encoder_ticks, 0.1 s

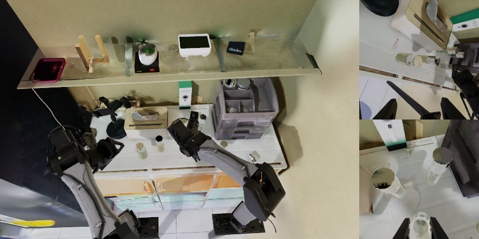R joints 40 91 69 -37 37 44, 353 -46 113, 69 -19 -70, -24 -97 1, 27. L joints 34 68 78 -83 42 -3, 235 249 220, 54 -42 -73, 32 -70 64, 57. Camera -86 33 903, 55 -3 -84, -5 -100 0
2508,3078,2830,1631,2467,2545,27,2439,2818,2933,1102,2520,2012,57

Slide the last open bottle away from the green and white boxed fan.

2565,2992,2769,1658,2443,2515,0,2439,2818,2933,1102,2520,2012,58
